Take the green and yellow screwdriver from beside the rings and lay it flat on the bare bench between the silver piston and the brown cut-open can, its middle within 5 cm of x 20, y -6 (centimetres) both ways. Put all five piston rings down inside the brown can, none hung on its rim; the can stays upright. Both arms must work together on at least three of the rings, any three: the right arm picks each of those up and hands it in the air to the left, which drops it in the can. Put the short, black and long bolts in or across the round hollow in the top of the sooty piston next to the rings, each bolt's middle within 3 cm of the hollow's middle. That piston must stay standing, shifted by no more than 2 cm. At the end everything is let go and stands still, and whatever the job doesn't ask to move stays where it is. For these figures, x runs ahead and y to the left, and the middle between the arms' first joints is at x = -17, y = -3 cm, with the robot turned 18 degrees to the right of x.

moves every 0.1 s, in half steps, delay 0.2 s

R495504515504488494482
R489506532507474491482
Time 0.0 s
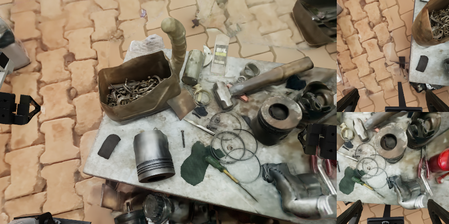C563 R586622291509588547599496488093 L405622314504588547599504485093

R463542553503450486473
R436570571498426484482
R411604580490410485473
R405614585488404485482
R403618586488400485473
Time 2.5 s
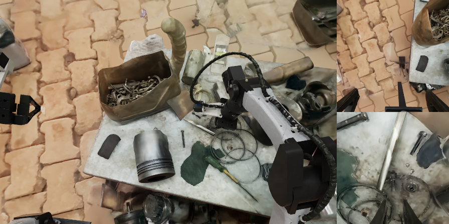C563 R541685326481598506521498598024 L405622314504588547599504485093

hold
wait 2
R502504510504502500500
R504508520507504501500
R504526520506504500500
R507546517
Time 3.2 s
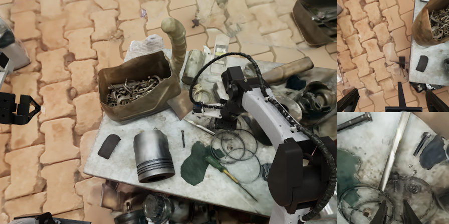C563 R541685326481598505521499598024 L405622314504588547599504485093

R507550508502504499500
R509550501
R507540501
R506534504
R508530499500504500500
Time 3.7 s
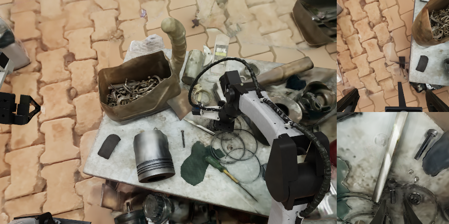C563 R541693327481598506521498598024 L405622314504588547599504485093

R509530494
R509524494
R507520495
R508518493
R508518493
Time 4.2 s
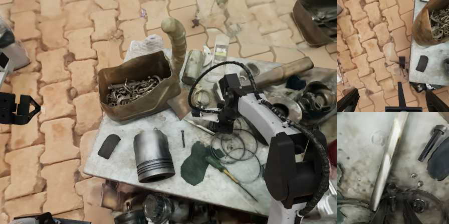C563 R541695327480598506521498598024 L405622314504588547599504485093

R508520493497504499476
R508520493497504499476
R510520492497504497490
R507518491497502497491
R508518488497502497491
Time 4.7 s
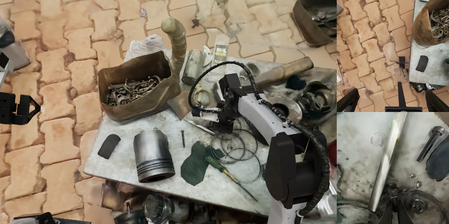C563 R541695327480598506521498598010 L405622314504588547599504485093

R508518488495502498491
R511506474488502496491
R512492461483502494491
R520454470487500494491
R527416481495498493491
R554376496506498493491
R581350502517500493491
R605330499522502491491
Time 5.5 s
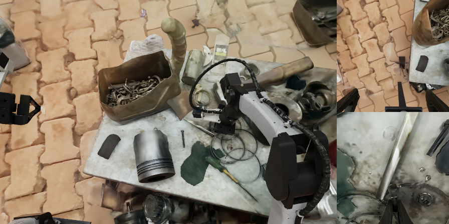C563 R544688324481598501521503598005 L405622314504588547599504485093

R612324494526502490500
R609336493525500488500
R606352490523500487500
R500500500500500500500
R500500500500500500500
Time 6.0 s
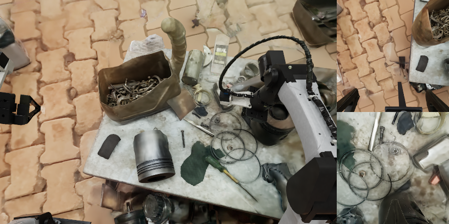C563 R563662328484597516525488596000 L405622314504588547599504485093

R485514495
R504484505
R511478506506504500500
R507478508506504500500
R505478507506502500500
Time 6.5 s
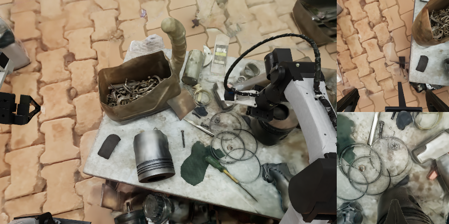C563 R563665327484598513523491597000 L405622314504588547599504485093

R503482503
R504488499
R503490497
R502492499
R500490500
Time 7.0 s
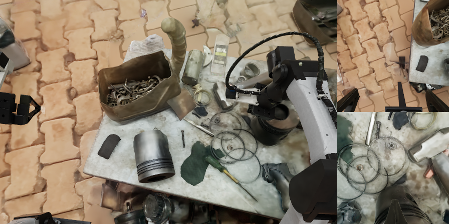C563 R563663328484598515524489596000 L405622314504588547599504485093

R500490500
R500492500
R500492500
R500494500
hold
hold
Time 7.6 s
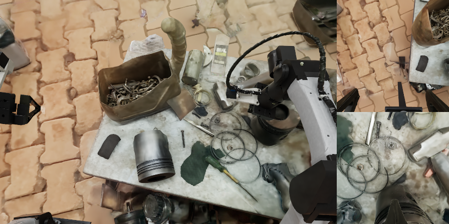C563 R563662328484597516524488596000 L405622314504588547599504485093

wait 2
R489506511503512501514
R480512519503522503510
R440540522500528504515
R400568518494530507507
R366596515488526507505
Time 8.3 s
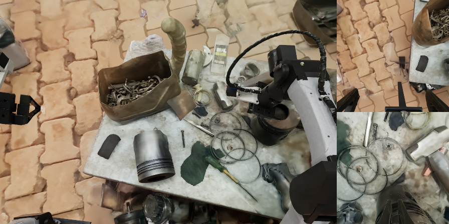C563 R562662330484597519532487594013 L405622314504588547599504485093

R358612518486524508500
R390626511482518503500
R422634499478512500500
R463604493482510498500
R486572493488508496500
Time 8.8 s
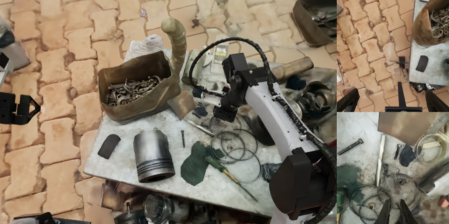C563 R535676330481597513538495592017 L405622314504588547599504485093

R497546499492506497500
R499540498495504498500
R503540497494502496500
R503542497492502497500
R503536497492502497500
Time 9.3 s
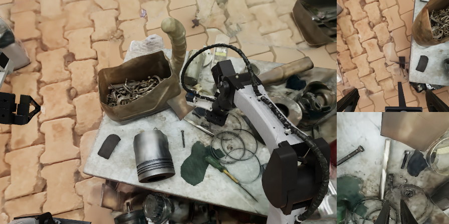C563 R534681330482598511541497591017 L405622314504588547599504485093

R503530497495500498500
R503516497
hold
R501496502
R501496502
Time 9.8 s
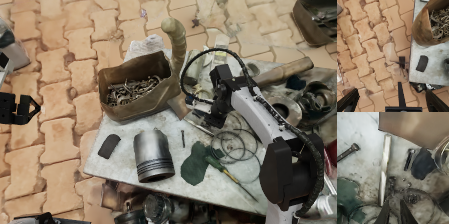C563 R534686329483598509542499591017 L405622314504588547599504485093

R500496500
R500496500
R500496500
R500496500
hold
R500496500
hold
R499500507504500500500
R494502513507500501500
R496522506
R499540498502500499500
R501544493
R500536500
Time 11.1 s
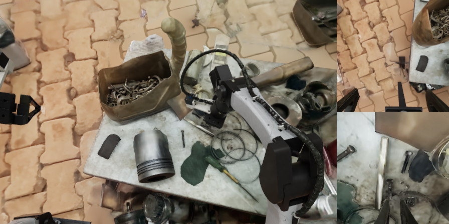C563 R534689329483598510542498591017 L405622314504588547599504485093

R497532503
R497532503
R499530498500500500500
R500530494496500500500
R500524494
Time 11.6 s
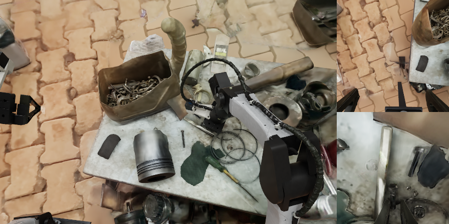C563 R534694329483598511542497591017 L405622314504588547599504485093

R500522496
R500520496
R500520496
R500522496496500500482
R500522496496500500482
R499520492496500500491
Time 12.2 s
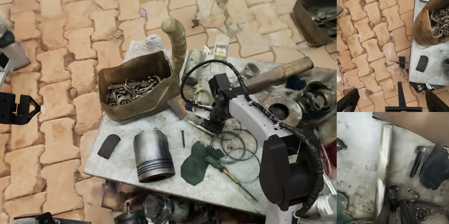C563 R534694329483598511542497591009 L405622314504588547599504485093

R499520492496500500492
R500520489493500499492
R503520486493500499492
R504506473486500497491
R508494460481500495492
R515454468485498495492
R521416477490494496492
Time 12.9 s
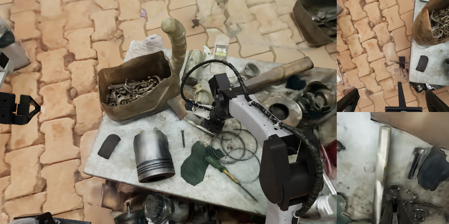C563 R534694328483598510542498591009 L405622314504588547599504485093

R549378483500494496492
R572348491512494497492
R597328485517498500492
R606304486523498499492
R602300496532498498492
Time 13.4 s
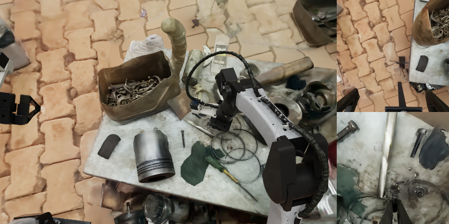C563 R546680325485599505541502591009 L405622314504588547599504485093

R598310498533496497492
R605352493527496493492
R616388488522494491492
R631420489518500491492
R642434495519506488492
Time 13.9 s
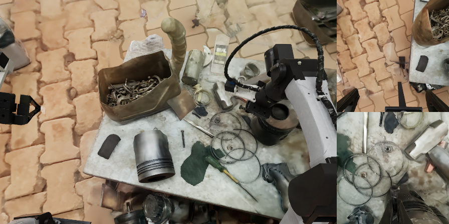C563 R566659328486597518543489589009 L405622314504588547599504485093

R610456501520506490492
R572482503518504491492
R528502495510498494492
R501508487506496498492
R499486492507498497492
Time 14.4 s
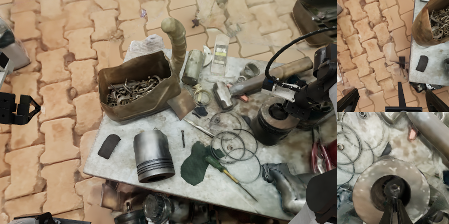C563 R587661326490597520549487586009 L405622314504588547599504485093

R500466500513498495492
R501458502513498495492
R502458499513500495492
R502458499513500495492
R502458499513500495492
R502460499511500496492
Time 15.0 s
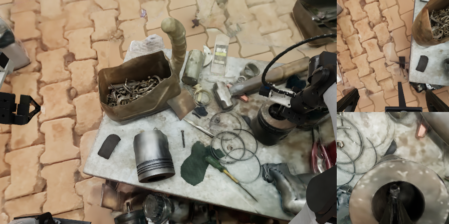C563 R587663325490598519548488587009 L405622314504588547599504485093

R500464500509500496492
R500478500506500498492
R501490502
hold
hold
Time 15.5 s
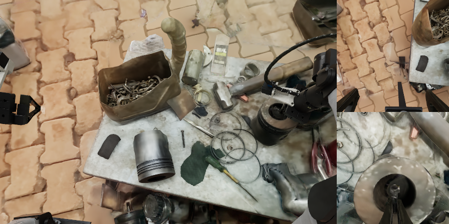C563 R588658325492597525548482586009 L405622314504588547599504485093

hold
hold
hold
R497504499
R497504499
R498504501
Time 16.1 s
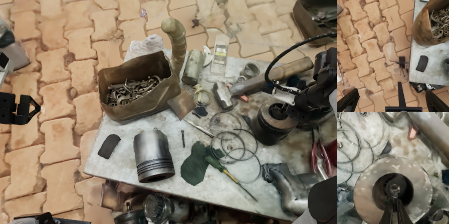C563 R588657326492596525548481586009 L405622314504588547599504485093

R498508505503500501492
R498514512
R494520507
R489528500498498501492
R488526498496498501514
R494516500498500501509
R497510499498500501506
R499510496
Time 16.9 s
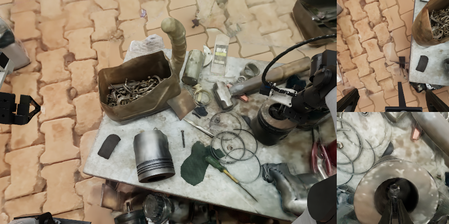C563 R586660326492597524547482586019 L405622314504588547599504485093

R494500490495504504500
R491492482491506506500
R475468508502512506500
R458448534514518507500
R418462548520520512500
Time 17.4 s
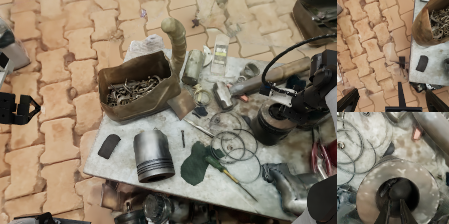C563 R585656326492596525548482586017 L405622314504588547599504485093

R387486547517522517500
R365518539511522522504
R353530537510522526500
R355554536505524528506
R358570537500526528500
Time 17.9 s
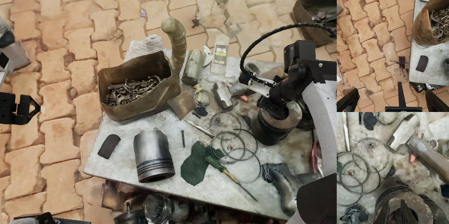C563 R561658333487594530554482582021 L405622314504588547599504485093

R361586540497526529500
R360606543490526530500
R377626532486520525500
R393628523486514519500
R433598510488510513500
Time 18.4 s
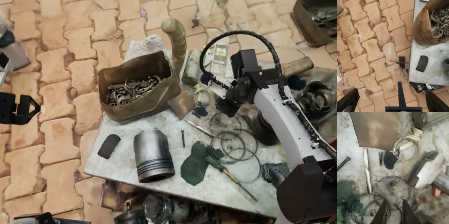C563 R533674337478594527562492578023 L405622314504588547599504485093

R464566506491508510500
R486538503495508509500
R493526503498506505500
R496526501496506506500
R497526499495506504500
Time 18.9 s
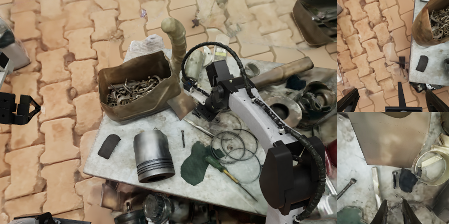C563 R527681338476594525564496577023 L405622314504588547599504485093

R499526498495504504500
R499526498495504504500
R499524498495504504500
R497518499
R497510499
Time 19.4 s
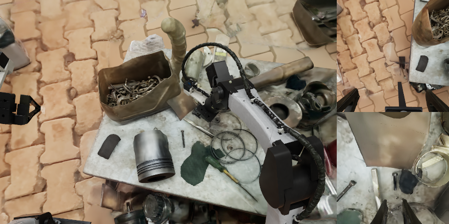C563 R527683338475594524565497576023 L405622314504588547599504485093

hold
hold
hold
hold
hold
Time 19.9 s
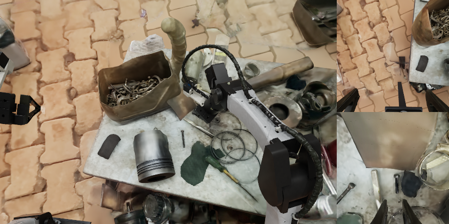C563 R526685338474594524565499576023 L405622314504588547599504485093

R499504509504498500500
R496512517509496501500
R498532512506496500500
R500548504502496499500
R502550499
R502542499
R501530504
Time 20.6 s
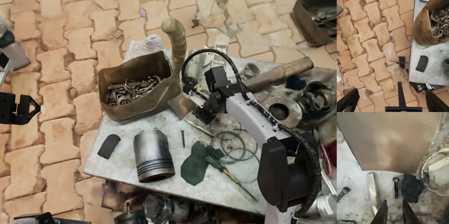C563 R526691338474593524565499576023 L405622314504588547599504485093

R500524506
R501522504502496499500
R504522499
R503516497
R505516496
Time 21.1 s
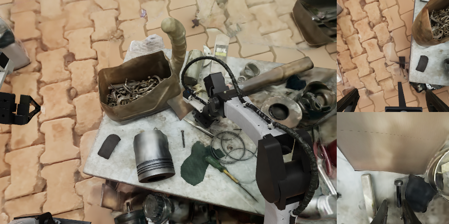C563 R526694338474593525565498576023 L405622314504588547599504485093

R504518494497496497476
R504518494497496497476
R504518490494496496491
R504516490494496496493
R504516490494496496493
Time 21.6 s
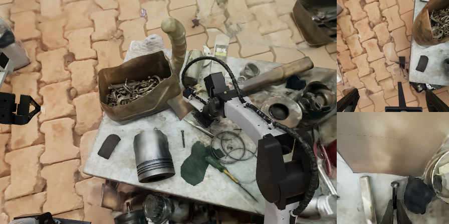C563 R526694338473593526565498576007 L405622314504588547599504485093

R506518487492498497493
R509506475487498494493
R511496463480498493493
R518458469484498493493
R525422475489498494493
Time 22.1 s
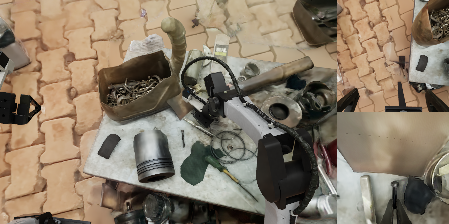C563 R526694337473594523564499577007 L405622314504588547599504485093

R559392470495500493493
R591366468502502495493
R617344460507506495493
R628332453509506496493
R625338446507504497493
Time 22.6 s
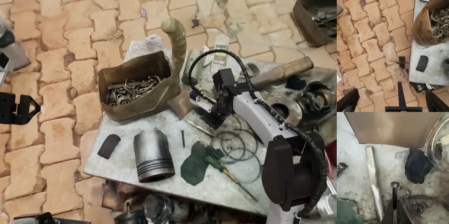C563 R541682330477596515566504575007 L405622314504588547599504485093

R621348441505502496493
R616352445507502497493
R613350444509502496493
R607366462512500497493
R601384477512500497493
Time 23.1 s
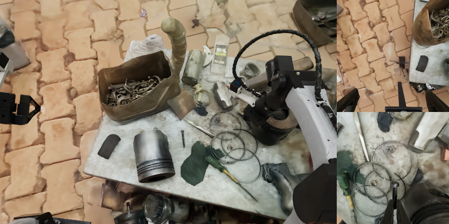C563 R566663323480597516571503571007 L405622314504588547599504485093

R590428505512500497493
R585472529510500498493
R556516527
R532532520503498501493
R505516502504498500493
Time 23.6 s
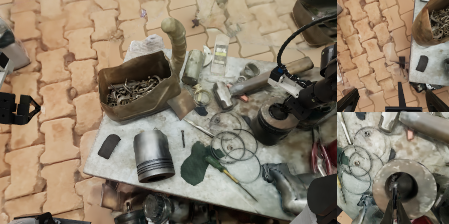C563 R587654326483596521574498568007 L405622314504588547599504485093

R494506496504498500494
R492492497507500501494
R494476502511500500493
R498470501510500498493
R500468500509500496493
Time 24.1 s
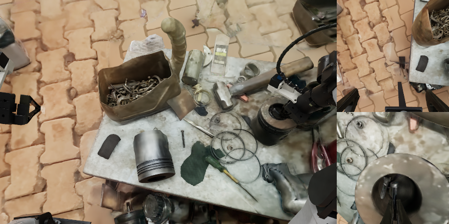C563 R588662325480597517573503568007 L405622314504588547599504485093

R500468500509500496494
R500468500509500496494
R500468500509500496494
R500470500509500496494
R500476500507500497494
R500486500
hold
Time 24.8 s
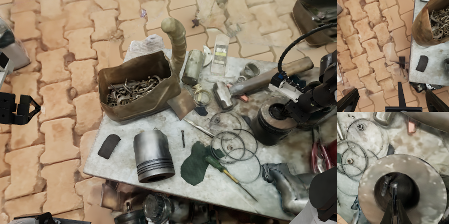C563 R588658325482596521573499568007 L405622314504588547599504485093

R501504502
R501504502
R501504502
R501504502
R501504502
R501504502
R501504502
R501504502
R501504502
R502510506
R503514512502502499494
R501520508500502500494
R496526501496500501494
R495526498494500502514
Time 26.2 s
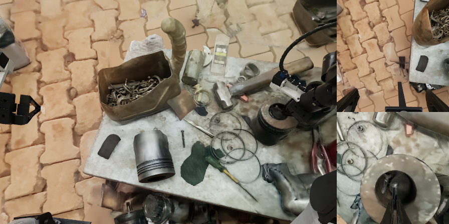C563 R588657325483596523573497568007 L405622314504588547599504485093

R495522498494500502511
R496518495494502502508
R495518493493502503500
R491508482486504503500
R489496472483508505500
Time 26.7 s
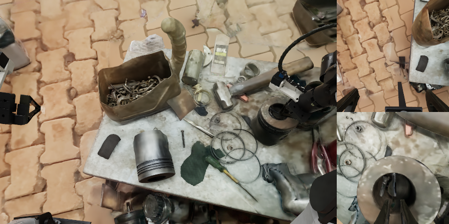C563 R588659325482596523573497568017 L405622314504588547599504485093

R474476489486518503500
R461460505494528500500
R423474507492536501500
R391496496486540501500
R363512492483544505508
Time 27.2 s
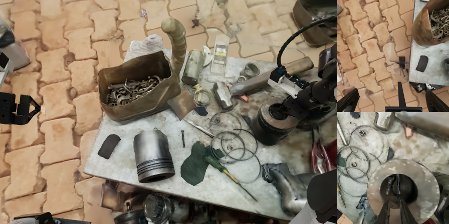C563 R582654327485596522578498563017 L405622314504588547599504485093

R351516493487548505508
R351522499496554506510
R353528505505560507505
R359542498507564508500
R362554495510566509500
